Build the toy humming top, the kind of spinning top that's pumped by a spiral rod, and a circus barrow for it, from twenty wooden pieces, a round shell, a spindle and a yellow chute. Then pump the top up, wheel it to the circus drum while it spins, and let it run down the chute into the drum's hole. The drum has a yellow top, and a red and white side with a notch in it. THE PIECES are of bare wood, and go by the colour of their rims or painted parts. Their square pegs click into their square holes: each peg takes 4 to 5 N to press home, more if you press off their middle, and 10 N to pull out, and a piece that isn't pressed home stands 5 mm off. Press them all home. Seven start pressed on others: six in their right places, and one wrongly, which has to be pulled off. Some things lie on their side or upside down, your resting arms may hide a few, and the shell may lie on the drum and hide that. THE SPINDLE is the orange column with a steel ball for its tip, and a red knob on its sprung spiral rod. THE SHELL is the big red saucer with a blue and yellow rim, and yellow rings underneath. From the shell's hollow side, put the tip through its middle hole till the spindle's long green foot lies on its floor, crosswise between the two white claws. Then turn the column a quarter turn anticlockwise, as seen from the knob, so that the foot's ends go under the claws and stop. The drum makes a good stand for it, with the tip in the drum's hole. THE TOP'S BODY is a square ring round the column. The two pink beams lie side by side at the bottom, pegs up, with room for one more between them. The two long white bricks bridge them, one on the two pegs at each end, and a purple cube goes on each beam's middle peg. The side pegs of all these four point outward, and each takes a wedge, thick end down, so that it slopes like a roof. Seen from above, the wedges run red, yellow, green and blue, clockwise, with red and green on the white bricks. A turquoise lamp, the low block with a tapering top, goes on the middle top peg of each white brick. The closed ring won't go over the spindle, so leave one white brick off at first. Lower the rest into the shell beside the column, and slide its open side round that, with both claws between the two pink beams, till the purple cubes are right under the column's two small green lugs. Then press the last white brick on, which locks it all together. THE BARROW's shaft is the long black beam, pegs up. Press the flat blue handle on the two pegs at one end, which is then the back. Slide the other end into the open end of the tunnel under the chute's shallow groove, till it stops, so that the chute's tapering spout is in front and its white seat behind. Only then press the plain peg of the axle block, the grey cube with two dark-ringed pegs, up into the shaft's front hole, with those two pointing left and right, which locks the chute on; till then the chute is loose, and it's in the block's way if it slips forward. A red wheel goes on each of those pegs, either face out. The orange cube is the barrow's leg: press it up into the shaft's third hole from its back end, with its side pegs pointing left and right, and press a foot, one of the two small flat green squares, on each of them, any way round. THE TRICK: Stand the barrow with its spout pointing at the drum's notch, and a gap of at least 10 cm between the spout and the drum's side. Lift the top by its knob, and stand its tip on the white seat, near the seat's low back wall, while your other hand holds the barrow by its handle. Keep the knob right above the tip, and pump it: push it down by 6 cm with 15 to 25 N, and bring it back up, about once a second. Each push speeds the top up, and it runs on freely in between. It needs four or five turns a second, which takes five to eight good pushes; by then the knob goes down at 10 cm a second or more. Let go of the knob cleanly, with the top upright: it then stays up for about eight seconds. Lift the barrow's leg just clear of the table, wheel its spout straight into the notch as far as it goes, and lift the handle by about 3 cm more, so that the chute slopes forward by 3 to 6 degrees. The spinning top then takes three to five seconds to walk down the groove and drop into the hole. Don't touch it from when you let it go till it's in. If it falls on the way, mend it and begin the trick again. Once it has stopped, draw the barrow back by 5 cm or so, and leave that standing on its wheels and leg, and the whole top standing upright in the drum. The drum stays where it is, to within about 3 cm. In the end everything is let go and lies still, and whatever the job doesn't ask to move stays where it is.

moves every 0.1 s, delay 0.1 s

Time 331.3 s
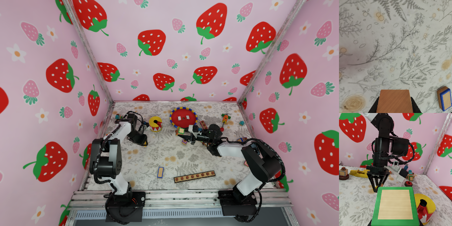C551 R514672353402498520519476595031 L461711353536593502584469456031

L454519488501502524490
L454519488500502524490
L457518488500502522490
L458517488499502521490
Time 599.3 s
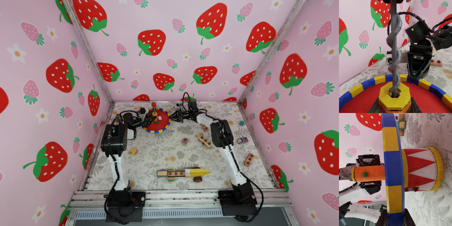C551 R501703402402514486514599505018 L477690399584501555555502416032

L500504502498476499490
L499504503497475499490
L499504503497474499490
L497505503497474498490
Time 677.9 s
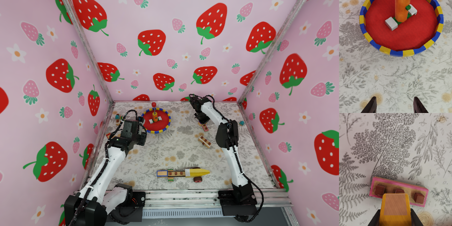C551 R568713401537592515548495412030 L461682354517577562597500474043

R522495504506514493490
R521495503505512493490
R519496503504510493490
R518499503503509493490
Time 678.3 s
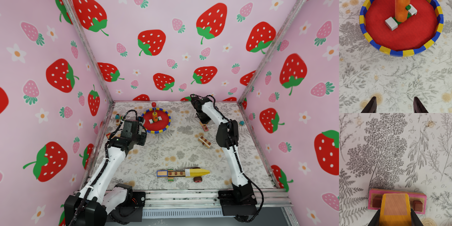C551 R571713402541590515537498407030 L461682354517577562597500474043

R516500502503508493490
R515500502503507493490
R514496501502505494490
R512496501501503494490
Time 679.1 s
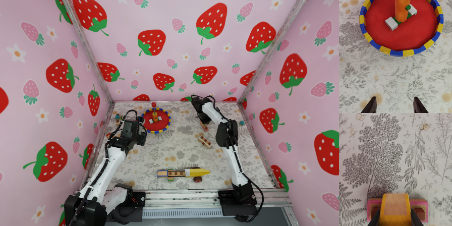C551 R573715402544589514531500405030 L461682354517577562597500474043

R509496500500501495490
R506497500500501497490
R504498499
R501498500
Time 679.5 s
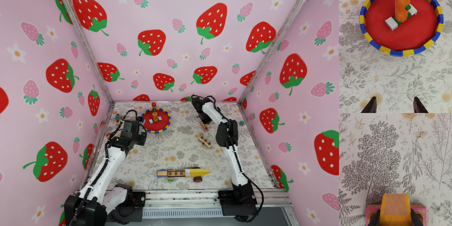C551 R575714402547587514530499405030 L461682354517577562597500474043

R500498500
R499498500
R499498501
R499498501
R499498501
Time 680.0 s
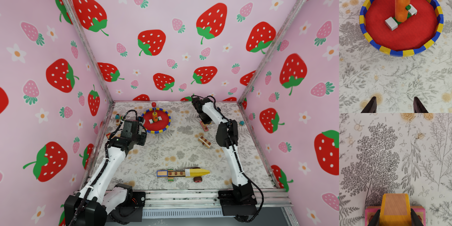C551 R576714402547587513530499405031 L461682354517577562597500474043

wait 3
R500502500
R501504501
R501507501
R501510500
R500512499
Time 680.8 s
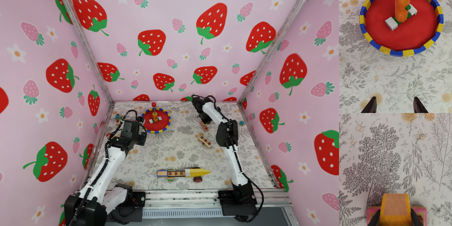C551 R576715403547587514529499404031 L461682354517577562597500474043

R500511499
R499508501
R499507501
R499507500
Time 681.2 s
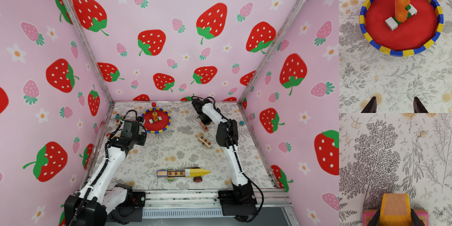C551 R576717403547587514529499404031 L461682354517577562597500474043

R500507499
R500507499
R499504500
R499502500
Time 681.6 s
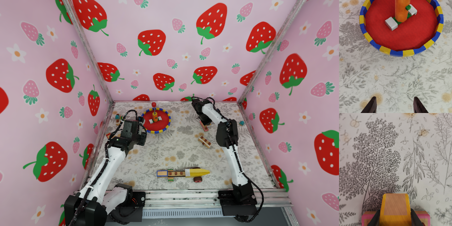C551 R576718403548587514529499404031 L461682354517577562597500474043

R499502500
R499502500
R500502499
R500502499
hold
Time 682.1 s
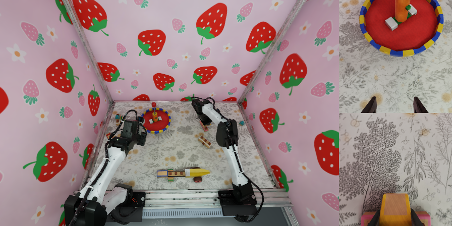C551 R576719403548587514529499404031 L461682354517577562597500474043

hold
hold
hold
hold
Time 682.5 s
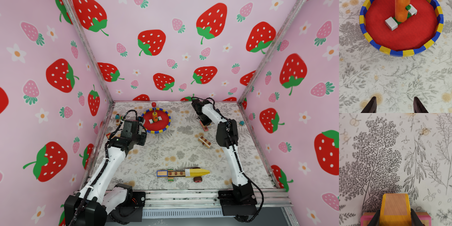C551 R576719403548587514529499404031 L461682354517577562597500474043

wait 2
R498513495496499500490
R496528492494499499490
R496532491493499499490
R494542485489500500490
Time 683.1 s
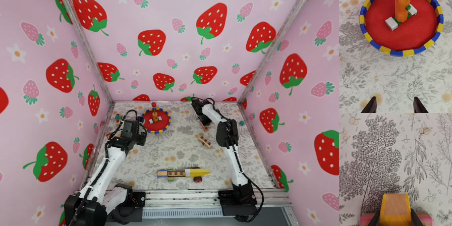C551 R576720403548587514530499405031 L461682354517577562597500474043

R493555480486500502490
R493554480486500502490
R494554480486500502490
R494553480486500502490
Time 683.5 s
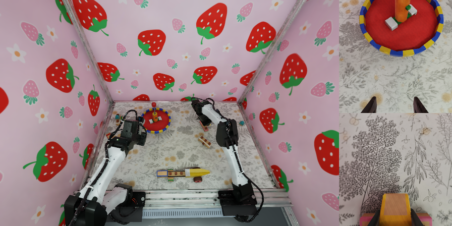C551 R576720403548587514530499405031 L461682354517577562597500474043

R494553480486500502490
R495540486490500500490
R497527492493500499490
R498512497497500498490
R500498501500500497490
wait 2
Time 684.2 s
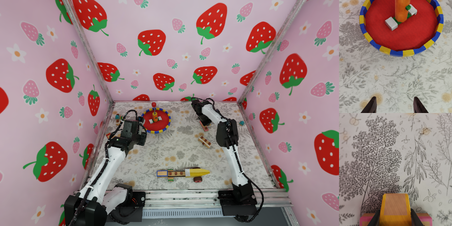C551 R576720402548586514530499405031 L461682354517577562597500474043

R499500502
R498500503
R500501503
R501503501
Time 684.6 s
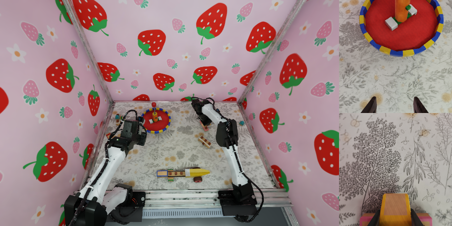C551 R576719403549586514530499405031 L461682354517577562597500474043

R500503500
hold
hold
hold
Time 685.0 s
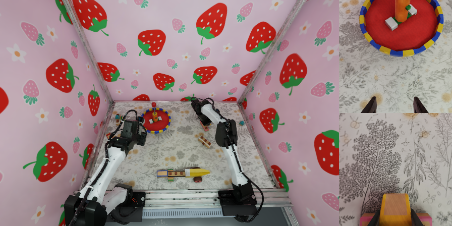C551 R577719403550585514530498405031 L461682354517577562597500474043

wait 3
R498515495497500502490
R496529490493500503490
R495536487491500504490
R494549481487500505490
R492562475483500506490
R492566472482501507490
R492565473482501508490
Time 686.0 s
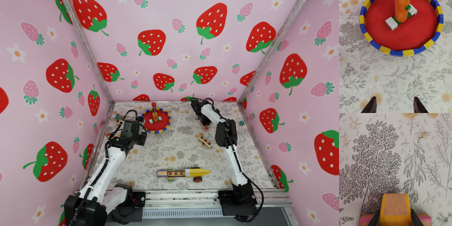C551 R577719403551585514529498404031 L461682354517577562597500474043

R492564473483500510490
R492564473481501511490
R491563474480501513490
R490564474481500511490
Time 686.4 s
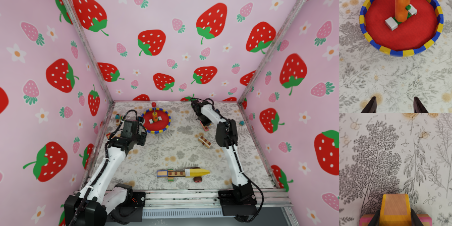C551 R577720403551585514529499404030 L461682354517577562597500474043

R490564472483500509490
R490563472482500506490
R490562473481500504490
R492562474482500502490
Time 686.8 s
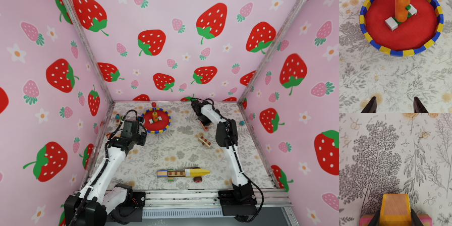C551 R577720403551585515529499404030 L461682354517577562597500474043

R492563472484500501490
R493563472483500504490
R493563473481501507490
R494549481485501509490
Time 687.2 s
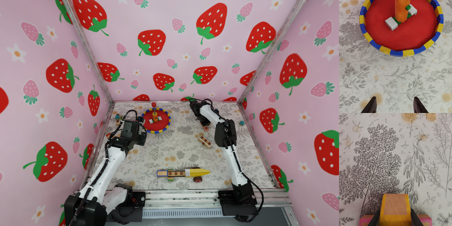C551 R577719403555582516529498404030 L461682354517577562597500474043

R496533489490500509490
R496515494495499507490
R498498500499499506490
R498499499498499506490
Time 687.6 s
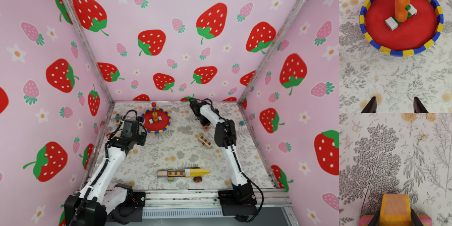C551 R577719403555582515529498404030 L461682354517577562597500474043

R497501499498499506490
R496501500499499506490
R496501500499499506490
R496501500499499506490
R497501500499499506490
R496501499499499505490
R496500499499499504490
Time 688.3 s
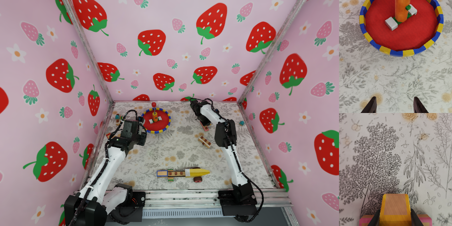C551 R577719403553584515530498405031 L461682354517577562597500474043

R496500498
R498499499
R498499499
hold
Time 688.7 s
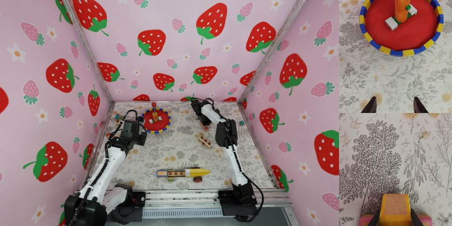C551 R577720403551585514530498405031 L461682354517577562597500474043

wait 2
R499495500
R499491500
R499487500500500499490
R499483500
R502480501502501496490
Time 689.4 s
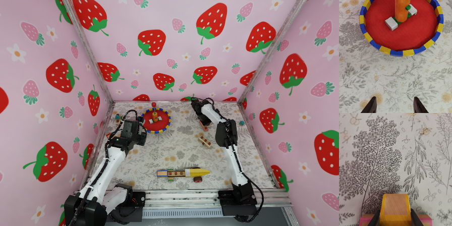C551 R575718403548587514530499405031 L461682354517577562597500474043

R505482500501501495490
R507488499500502494490
R507491500501502494490
R508496500501502494490
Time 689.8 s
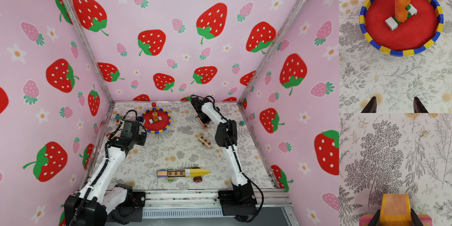C551 R574713404547587516531500405031 L461682354517577562597500474043

R508502498500502494490
R508502498500502494490
R508502499500502494490
R508501499500502494490
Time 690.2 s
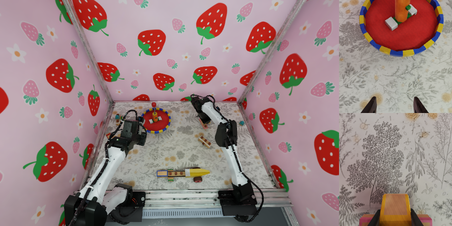C551 R574713403547587515530500405031 L461682354517577562597500474043

R507501500500501494490
R505500501500501496490
R503498502
R501496503
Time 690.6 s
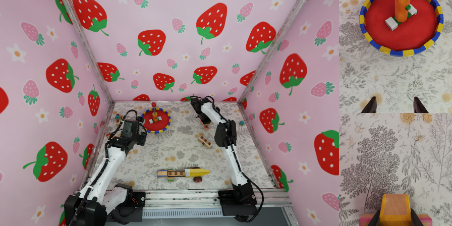C551 R576714403551585513529497404031 L461682354517577562597500474043

R501496502
R500498501
hold
hold
